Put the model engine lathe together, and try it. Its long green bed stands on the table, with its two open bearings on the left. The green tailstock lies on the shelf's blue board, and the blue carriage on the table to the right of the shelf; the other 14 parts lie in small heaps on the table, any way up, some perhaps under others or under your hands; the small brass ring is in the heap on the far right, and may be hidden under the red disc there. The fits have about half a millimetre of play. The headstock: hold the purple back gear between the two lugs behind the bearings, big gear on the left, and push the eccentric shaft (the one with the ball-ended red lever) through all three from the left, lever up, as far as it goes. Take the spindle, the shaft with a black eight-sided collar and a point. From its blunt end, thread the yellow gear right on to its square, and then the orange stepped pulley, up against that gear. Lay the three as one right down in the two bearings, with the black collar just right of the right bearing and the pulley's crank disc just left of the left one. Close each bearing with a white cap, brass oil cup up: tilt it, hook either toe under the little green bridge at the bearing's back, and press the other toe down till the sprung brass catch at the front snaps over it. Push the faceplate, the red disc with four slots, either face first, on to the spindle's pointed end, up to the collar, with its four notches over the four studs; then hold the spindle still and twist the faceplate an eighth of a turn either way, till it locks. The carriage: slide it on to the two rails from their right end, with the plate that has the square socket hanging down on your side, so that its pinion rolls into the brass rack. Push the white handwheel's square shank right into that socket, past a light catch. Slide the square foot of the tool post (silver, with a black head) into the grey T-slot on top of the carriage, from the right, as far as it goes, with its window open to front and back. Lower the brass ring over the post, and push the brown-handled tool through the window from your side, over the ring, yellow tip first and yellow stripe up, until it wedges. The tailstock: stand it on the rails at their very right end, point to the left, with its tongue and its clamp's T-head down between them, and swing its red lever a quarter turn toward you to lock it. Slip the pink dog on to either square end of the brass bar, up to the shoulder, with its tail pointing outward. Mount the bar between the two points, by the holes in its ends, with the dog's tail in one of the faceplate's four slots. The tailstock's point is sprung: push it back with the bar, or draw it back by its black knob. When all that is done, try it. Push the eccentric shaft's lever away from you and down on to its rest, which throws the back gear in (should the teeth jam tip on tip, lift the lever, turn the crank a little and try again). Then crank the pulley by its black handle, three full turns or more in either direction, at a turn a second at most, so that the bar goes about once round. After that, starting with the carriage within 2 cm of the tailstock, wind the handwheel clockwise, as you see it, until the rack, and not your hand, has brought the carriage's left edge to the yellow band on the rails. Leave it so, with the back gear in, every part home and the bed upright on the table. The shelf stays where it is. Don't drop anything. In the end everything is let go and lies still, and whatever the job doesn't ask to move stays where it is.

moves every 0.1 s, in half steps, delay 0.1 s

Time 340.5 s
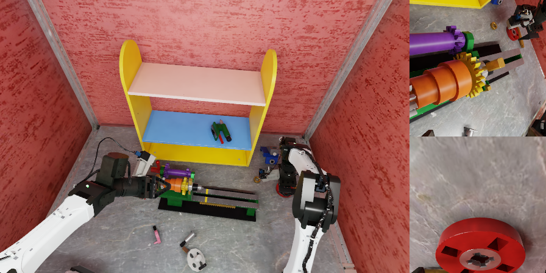C549 R597714366521598496518500598093 L471668341576555533565434461071

R504530493
R503530495
R503526495
R503524495
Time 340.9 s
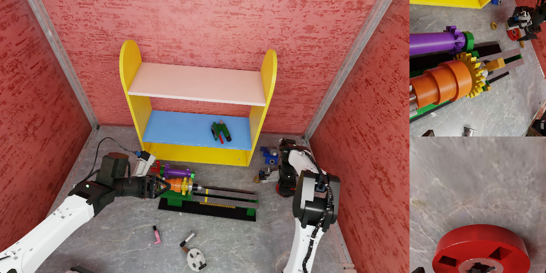C549 R597716366521598496518500598093 L471668341576555533565434461071

R503520495
R502518494
R499516494
R500516493
